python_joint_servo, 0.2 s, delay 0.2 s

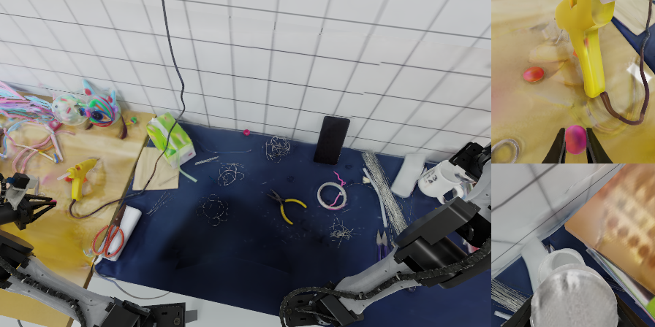R joints -55 115 106 -51 0 -1, 293 -643 176, 30 -41 -86, -81 -59 0, 69. L joints 57 149 127 -87 45 104, 338 528 40, 47 -58 -67, -67 -72 16, 21. Camera 24 -33 819, 46 -4 -89, -8 -100 0
right.servo_j([-0.957, 2.012, 1.853, -0.882, -0.006, -0.013])
right.gripper.move(0.069)
left.servo_j([0.987, 2.607, 2.225, -1.518, 0.788, 1.810])
left.gripper.move(0.021)

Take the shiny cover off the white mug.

right.servo_j([-1.056, 1.850, 1.627, -0.842, -0.048, -0.062])
right.gripper.move(0.065)
left.servo_j([0.981, 2.378, 1.997, -1.557, 0.795, 1.707])
left.gripper.move(0.017)
